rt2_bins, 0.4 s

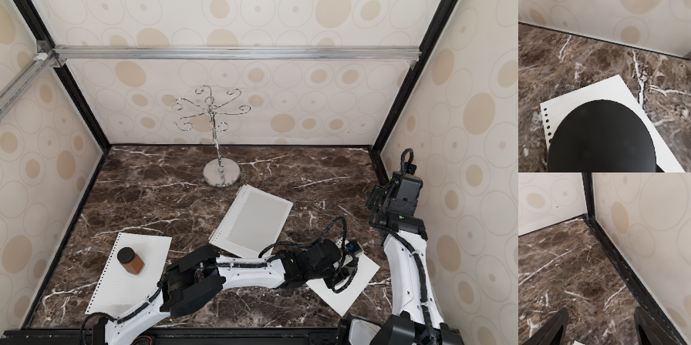R 333 -441 222, 70 -39 -60, -49 -87 0, 65. L 204 -331 60, 27 -80 -54, -95 -32 1, 42. Camera -124 -57 886, 64 -2 -77, -1 -100 1

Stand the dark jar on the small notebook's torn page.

0 128 128 128 128 128 128 81 128 128 128 128 128 128 168
